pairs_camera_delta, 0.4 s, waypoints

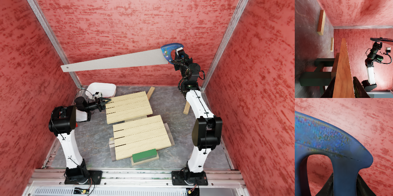R 184 -263 759, -21 -92 33, 92 -30 -24, 28. L -271 24 938, 93 -28 23, 0 -64 -77, 24. Camera 885, 0 -64 -77

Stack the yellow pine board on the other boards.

R: rotation rx=-0.1 ry=+0.0 rz=+0.0 grip=-28 | L: position x=+3 y=+2 z=-1 rotation rx=-0.2 ry=+0.3 rz=+0.4 grip=-24
